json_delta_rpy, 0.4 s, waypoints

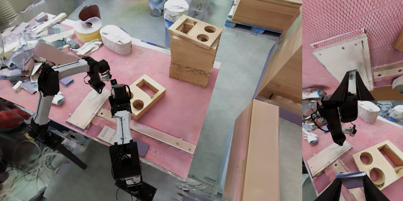R 338 -20 194, 50 60 -62, 76 -65 -3, 45. L 397 189 47, -10 0 -100, -26 -96 3, 17. Camera -90 -443 1016, 50 25 -83, 45 -90 0

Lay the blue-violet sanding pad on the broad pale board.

{"right": {"position": {"x": -20.1, "y": -6.2, "z": -0.3}, "rotation": {"roll": -2.8, "pitch": 1.0, "yaw": -7.2}, "grip": 0.42}, "left": {"position": {"x": 23.8, "y": 7.3, "z": -17.2}, "rotation": {"roll": 0.4, "pitch": -4.7, "yaw": 1.0}, "grip": 0.00}}
